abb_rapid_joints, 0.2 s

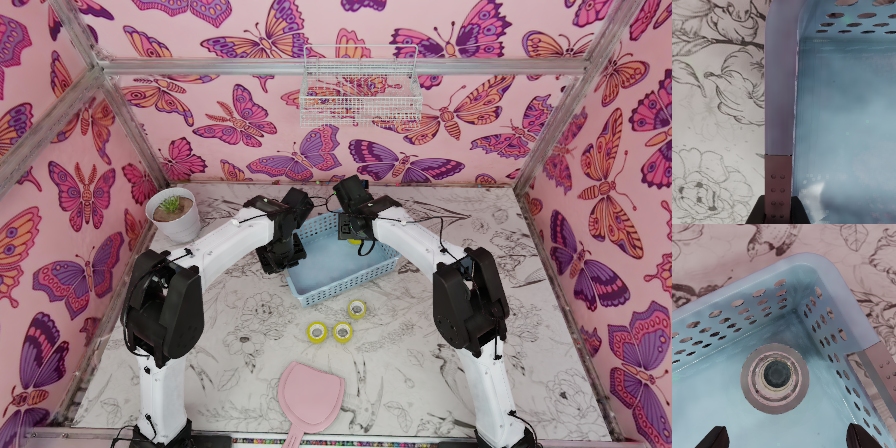R joints 31 131 112 -42 17 27, 502 -56 90, 54 0 -84, -1 -100 0, 66. L joints -27 119 98 -63 -10 -53, 391 135 80, 18 9 -98, 45 -89 0, 12. Camera -52 -13 815, 62 2 -79, 2 -100 -1
T_ROB_R: MoveAbsJ [30.9,130.9,111.6,-41.8,16.8,27.3], vmax, fine, tool0;
T_ROB_R: g_MoveTo 65.5;
T_ROB_L: MoveAbsJ [-27.2,118.8,98.3,-62.7,-9.8,-53.4], vmax, fine, tool0;
T_ROB_L: g_MoveTo 12.1;

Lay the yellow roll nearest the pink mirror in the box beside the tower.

T_ROB_R: MoveAbsJ [32.9,119.7,98.7,-37.5,11.7,17.8], vmax, fine, tool0;
T_ROB_R: g_MoveTo 65.8;
T_ROB_L: g_MoveTo 0.0;
